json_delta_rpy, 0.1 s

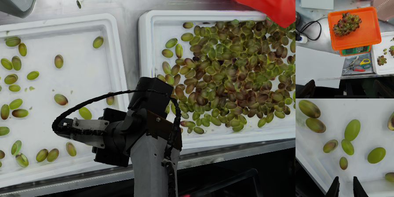R 261 -359 60, -13 5 -99, 95 -28 -14, 24. L 275 254 385, 47 -1 -88, 0 -100 2, 93. Camera 377 -51 1054, -4 -38 -92, -4 -92 39

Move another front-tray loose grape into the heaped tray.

{"right": {"position": {"x": -1.0, "y": 1.4, "z": -2.9}, "rotation": {"roll": 0.2, "pitch": 0.3, "yaw": 0.5}, "grip": 0.27}}
